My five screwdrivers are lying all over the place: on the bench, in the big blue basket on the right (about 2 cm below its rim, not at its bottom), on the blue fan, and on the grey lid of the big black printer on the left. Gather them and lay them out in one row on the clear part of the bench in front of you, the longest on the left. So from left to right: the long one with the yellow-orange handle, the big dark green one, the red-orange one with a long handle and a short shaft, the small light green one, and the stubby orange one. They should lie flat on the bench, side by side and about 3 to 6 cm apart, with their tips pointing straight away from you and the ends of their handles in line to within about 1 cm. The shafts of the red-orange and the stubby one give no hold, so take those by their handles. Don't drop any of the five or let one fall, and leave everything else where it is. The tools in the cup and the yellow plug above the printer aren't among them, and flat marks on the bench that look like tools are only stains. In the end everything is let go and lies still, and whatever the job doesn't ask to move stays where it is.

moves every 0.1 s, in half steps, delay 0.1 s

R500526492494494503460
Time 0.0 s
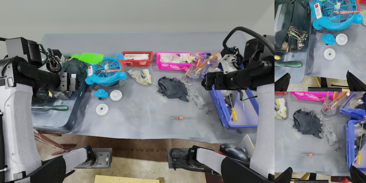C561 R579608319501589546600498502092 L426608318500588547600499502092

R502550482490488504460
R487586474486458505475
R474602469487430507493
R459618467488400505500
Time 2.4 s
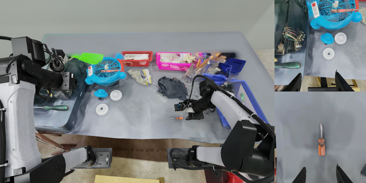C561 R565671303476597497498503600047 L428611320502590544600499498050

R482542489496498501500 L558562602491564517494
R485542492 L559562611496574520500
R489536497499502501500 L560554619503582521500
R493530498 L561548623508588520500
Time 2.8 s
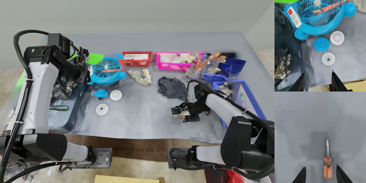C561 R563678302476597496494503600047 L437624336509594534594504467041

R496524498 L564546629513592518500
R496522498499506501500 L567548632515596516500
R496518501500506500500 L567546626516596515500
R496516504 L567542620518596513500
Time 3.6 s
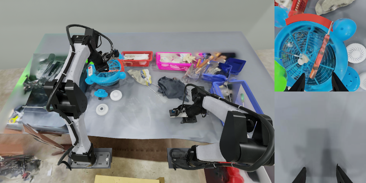C561 R562684303476597497494502600046 L453645370520594526537518409041

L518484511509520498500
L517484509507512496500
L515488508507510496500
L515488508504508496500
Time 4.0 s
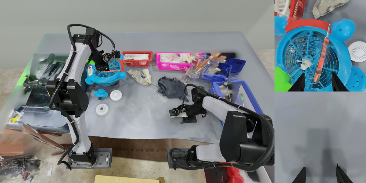C561 R562684303476597497495502600046 L454645371522594526528520406041

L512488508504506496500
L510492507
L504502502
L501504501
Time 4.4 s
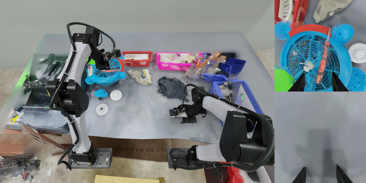C561 R562684303476597497497502600046 L456643372524593528526522406041

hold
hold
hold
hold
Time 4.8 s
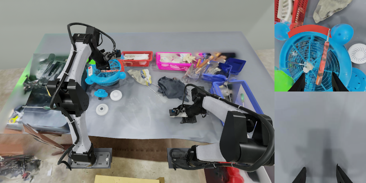C561 R562684303476597497497502600046 L456644372524593528525521406041

hold
R502474511503502500500 L501506507499498501500
R503448524508504500500 L501512516496498501500
R545432543509504495500 L498530507486498502500
R589422567512504489500 L496546496477496505500
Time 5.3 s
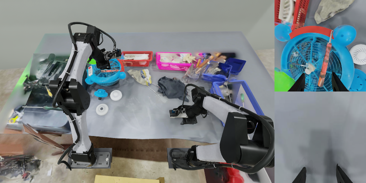C561 R562682301475597495498505600046 L456644373524593526525520405041

R619454567506496483500 L495548488479496503500
R629492552501484477500 L495540488484496504500
R595528527495478480500 L493528490490496504500
R560542512496476484500 L495526488493496504500
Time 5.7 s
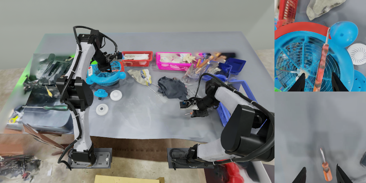C561 R577677309480598497502504600046 L456651372524596517525511404041

R536540519505480487500 L495530491493496504500
R528538518506488489500 L495530494494496503500
R518526505500492494500 L494518497497496503500
R513514496496496496500 L493514493496496504500
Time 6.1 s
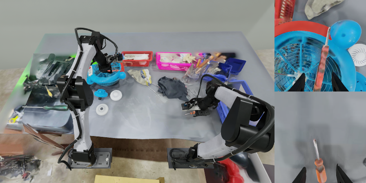C561 R582683312485599499494501600046 L457654372524596516525510404041

R511506498 L495510491496496504500
R511504498 L493510493496496504500
R513504499 L493510493496496504500
R511504500 L493510493496496504500
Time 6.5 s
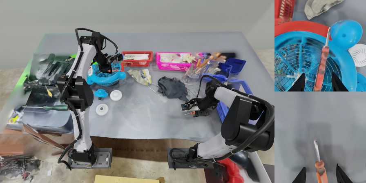C561 R582684312486599498494501600046 L457654373524596516525510404041

R510504499 L495510491497496503500
R507500502 L496504496
R506498503 L496500496
R506498503 L497500497
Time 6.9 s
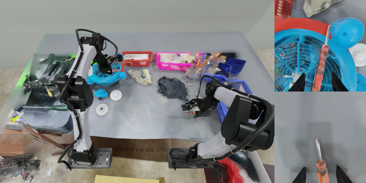C561 R583685311486599497493502600046 L456655372522596516526510404041

R504498504 L497500497
R504498504 L497500497
R503498506 L497500497
R503498506 L497500497
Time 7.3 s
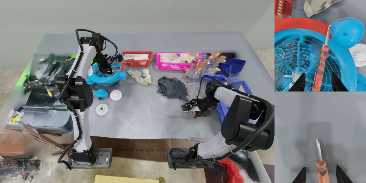C561 R583685311486599497492502600046 L456655372522596516527510404041

R503498506
R501498504
hold
hold
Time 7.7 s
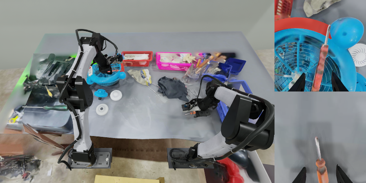C561 R584685312487599497492502600046 L456655372522596516527510404041

hold
hold
hold
hold
R499500501501500501460 L500500500499500499460
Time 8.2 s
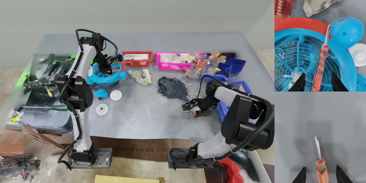C561 R584685312487599496492503600046 L456655372522596516527509404041

R499500501501500501460 L500502500499500499460
R497500500501500501476 L501498504501500499485
R497500500501500501492 L501498504
R497500500501500501492 L503498503
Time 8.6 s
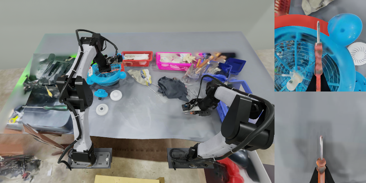C561 R584685312488599497492503600009 L456656371521597515527509404005

R497500500500500500492 L503498503
R501478507503498500492 L504474507
R504454513507496499492 L505450509504504499496
R493436507504506499492 L513440499511494498496
R480426494503518500492 L518448484514486498496
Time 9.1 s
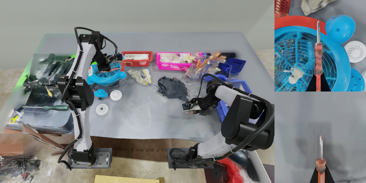C561 R584682312487599496492503600009 L456652371521597514527508404005

R482444495504516499492 L515462475509486498496
R488466505506512500492 L512454484510490499496
R491482505503506500492 L506458497510494499496
R490486504 L501472499506496500496
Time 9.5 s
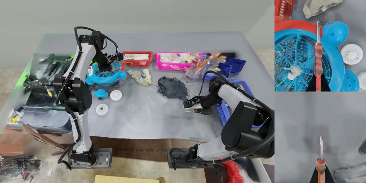C561 R583676311488599497499503600009 L458650368521596517531510405005

R491486505 L501476499506496500496
R491486505 L501476499506498500496
R494488505 L501476499506498500496
R496490504 L501480499
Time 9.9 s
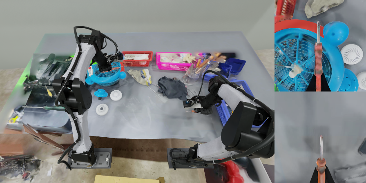C561 R583675311487599496500504600009 L457649368521596518532510406005

R497494503 L503488500
L500496500
hold
hold
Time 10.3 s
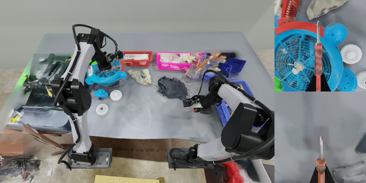C561 R582674312487599498500502600009 L458646368521596520533513406005

hold
R482500489501504501492
R464498479503508500492
R431502463501536501492
R406512448497562503492
R389516444493592504492
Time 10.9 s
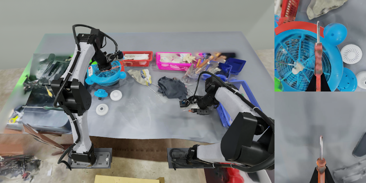C561 R575672310488599503506498600009 L458646368521596520533513406005

R385516443491614505492
R388518443488632505492
R396522440487644504492
R408532441485660498492
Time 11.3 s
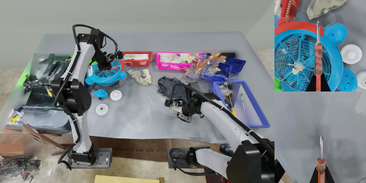C561 R556671304487599508541498591009 L458646368521596520533513406005

R412538437483672494492
R439558448486666491492
R461576457492658488492
R485584475493628490492
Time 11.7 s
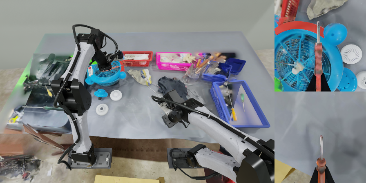C561 R538673297491599510587504548009 L458646368521596520533513406005

R507578490498596491492
R523554498499562490492
R527536494498534489492
R527528491498518489492
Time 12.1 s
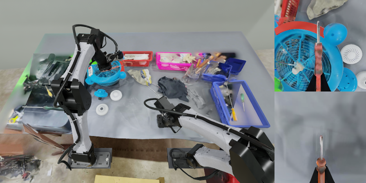C561 R535681296494599511600505506009 L458646368521596520533513406005

R526526490499508487492
R526526490499504487492
R524524491499504487492
R521520494498502489492
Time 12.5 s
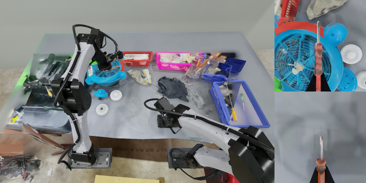C561 R536682295496599512600504501009 L458646368521596520533513406005

R513512499499500493492
R506506500
R503502500
hold
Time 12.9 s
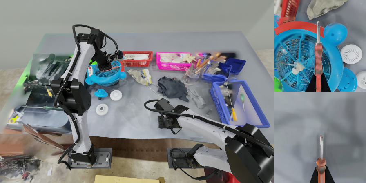C561 R538684295500599511600500500009 L458646368521596520533513406005

hold
hold
R500500500500500500538 L520502474496498501496
R500500500500500500538 L536504448491498502496
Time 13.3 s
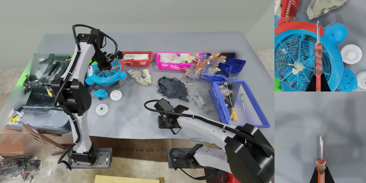C561 R538684295500599511600500500009 L458646368521596520533513406005

R493474510504502504525 L565504414490482504496
R484448521510504507500 L586496399496466504496
R515412525512510508500 L594502386496444504496
R542382534517516509500 L593514385494430503496
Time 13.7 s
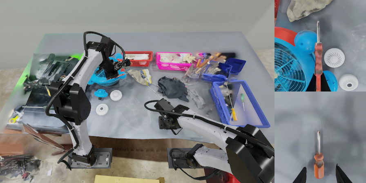C561 R539683294502600509600498500045 L467650356518597515535508407005

R593388534518520508500 L584536387491418502496
R629410528517516504500 L580548392492412500496
R649430518513508499500 L577554394494410500496
R649436515513496499500 L578554396496408498496
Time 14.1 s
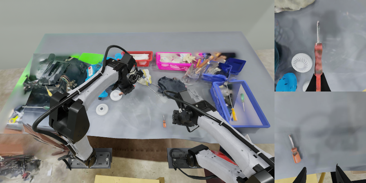C561 R559668296504599513598499481045 L487657334511598516564506423005

R644438515513486499500 L578554399500408497496
R641440514513476499500 L578556401502406496496
R639444519514470501500 L573560405503404494496
R639450521513468502500 L570566411504400496496
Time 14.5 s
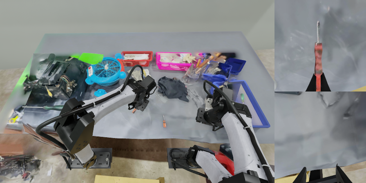C561 R584662296507599515596497472045 L501666317505598517585505447005

R639456524515468502500 L547576435503410497496
R643458529518468502500 L524590459503420500496
R643464534521472499500 L505578487503442500496
R643468537524474497500 L500562506506458500496
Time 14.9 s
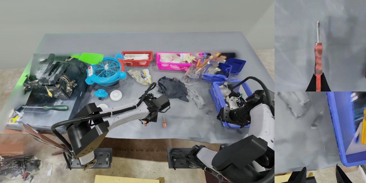C561 R609658296504599516597500476045 L513675304503598520598501483005

R613472535524476497500 L494538508506476503496
R588472533521476497500 L490526504503486506496
R550472530519480497500 L490520501501492507496
R526474525517486498500 L493520501501496507496
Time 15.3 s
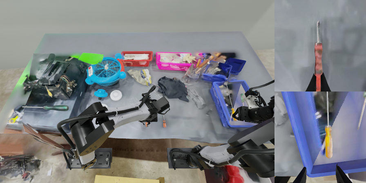C561 R630657299502597522599502485045 L513680304502598522600498499005

R509476519514492498500 L491518502502496509496
R508476517513496499500 L491520502502498509496
R508476517510498499500 L493516501501498507496
R509476516510498499500 L496510501
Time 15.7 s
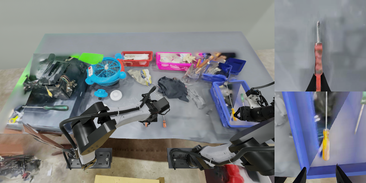C561 R631657300501597525599502489045 L512682305500597522600500501005

R507482513508498500500 L497504500
R501492507
hold
hold
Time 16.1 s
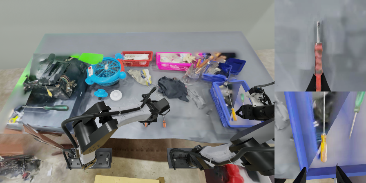C561 R632654302501596529599502490045 L512683305498597523600501501005

hold
hold
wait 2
R497526503497500503500 L507500493
R494552508495500507500 L515500486
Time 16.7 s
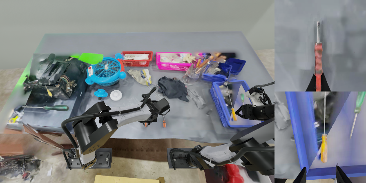C561 R632654302501596529599502490045 L512683305498597523600501501005

R497572511494502505500 L513500488
R490586507494502505500 L510496496
R488576505496502504500 L506492503
R491564505497502503500 L504492504
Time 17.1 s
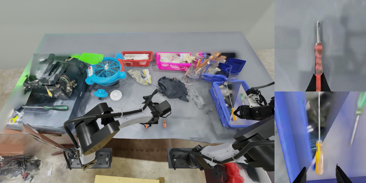C561 R635662304502595530599501490045 L513684302498597522600502500005

R490544501 L505492506
R483532496496502504500 L505492506
R480524494496502504500 L507492505
R482520495496502504500 L508492506
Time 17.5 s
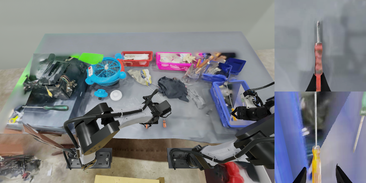C561 R637667305503595531599500490045 L513684303498597522600502501005

R482520495496502504500 L507492505
R482518495496502504500 L504494504
R485514495
R492506497
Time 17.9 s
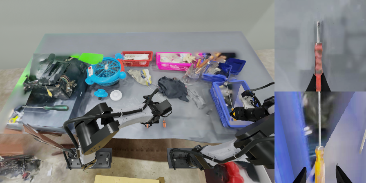C561 R635669305501595530599502490045 L514683303499597523600501501005

hold
hold
hold
hold
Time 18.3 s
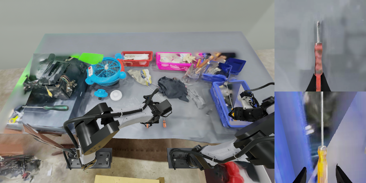C561 R634669305501596529599502489045 L514683303499597523600501501005

hold
hold
R501498501501500499460 L500500500500500500540
R501498501501500499460 L500500500500500500540
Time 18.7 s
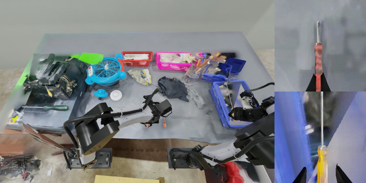C561 R634670305501596528599502489045 L514683303499597523600501501005

R500498500500500500477 L508476503502502496538
R500496500500500500488 L514452506503502494515
R500496500500500500488 L487422507505494493507
R500496500500500500488 L456398505505486490500
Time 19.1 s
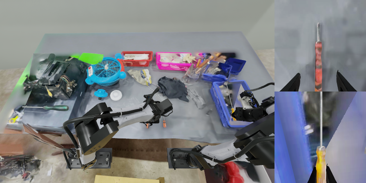C561 R634670305501596528599502489013 L514680303498597522600502501058

R507470505503500497490 L409396505509468486500
R514446509505500493490 L375408512511452485500
R501430510505500493490 L344438505509440489500
R490422509503500494490 L340456503509436489500
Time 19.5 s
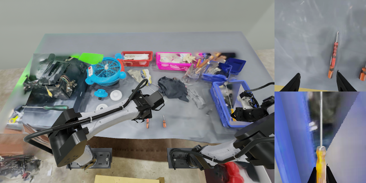C561 R633668304500596527599504489013 L500663305499597526598496517058

R491442508 L340462500510434488500
R505464509503500494490 L340460500512432489500
R515480508503502494490 L339462499512432492500
R514484506 L339466499513434493500
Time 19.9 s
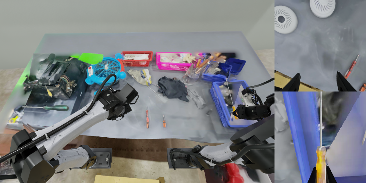C561 R630661304499596527599504489013 L473655306495595531585488551058

R514482506 L337472495512434495500
R514484506 L338474492511436498500
R511486506 L341476489507440499500
R508492503 L343478486506444500500
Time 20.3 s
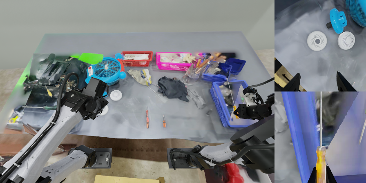C561 R631660305501596528599502489013 L444647307485593535557480580058

R504496502 L349478489504450502500
L357472498506456500500
L369466509507462499500
L378470517507468499500
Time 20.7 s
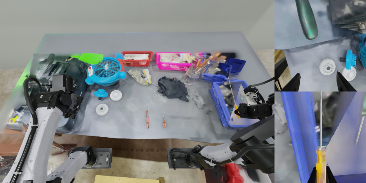C561 R631659305502596528599502489013 L416643306471591528524478595058

L406478524507480496500
L430482524509486498500
L465488518506498497500
L488492514506502497500
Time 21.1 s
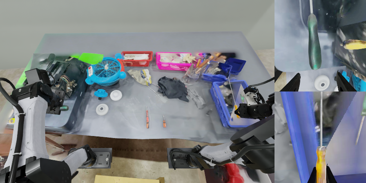C561 R631659305502596528599502489013 L400639308467591525507477597058

L498494510506506497500
L501496507506504497500
L501496507504504499500
L501496507506504500500
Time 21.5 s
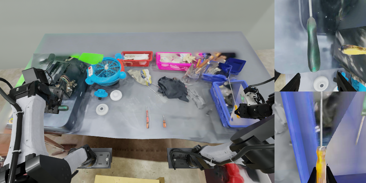C561 R631659305502596528599502489013 L399639308467591525507476597058

L501496507
hold
hold
hold
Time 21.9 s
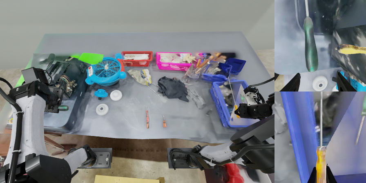C561 R631659305502596528599502489013 L399639309468591527509474596058

hold
hold
hold
hold
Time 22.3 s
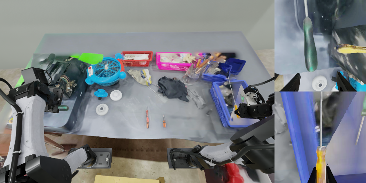C561 R631659305502596528599502489013 L399638310468591528509474596058

L500504497
L500504497
R481488503501496499490 L498516491496498498500
R464476506502492496490 L495530486494498497500
R418464505502488496490 L491546484494498497500
R377460499500486497490 L492552486494500497500
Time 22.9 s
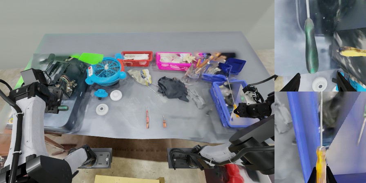C561 R628656306502596529600500492013 L398640309467590527507474596058

R341480489497488503490 L495546491
R327502483493490507490 L497538494
R325522478490494507490 L499534496
R327534474490498507490 L502536496
